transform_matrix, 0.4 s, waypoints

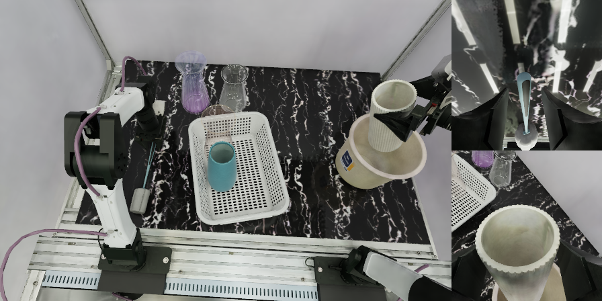R 307 -273 394, 68 67 -30, 73 -60 32, 76. L 360 321 30, 2 0 -100, -3 -100 0, 38. Camera -38 57 810, 45 1 -89, 6 -100 2
right matrix: -0.031 0.734 0.679 0.307 0.438 -0.600 0.669 -0.273 0.899 0.318 -0.302 0.394; gripper: 0.076
left matrix: 0.999 -0.029 0.024 0.360 -0.029 -1.000 -0.002 0.321 0.024 0.001 -1.000 0.030; gripper: 0.038

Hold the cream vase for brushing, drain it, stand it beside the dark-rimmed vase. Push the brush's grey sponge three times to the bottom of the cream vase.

right matrix: -0.067 0.528 0.847 0.334 0.802 -0.476 0.360 -0.346 0.593 0.704 -0.391 0.364; gripper: 0.035
left matrix: 0.999 0.008 -0.034 0.364 0.008 -1.000 0.008 0.322 -0.034 -0.008 -0.999 0.077; gripper: 0.039
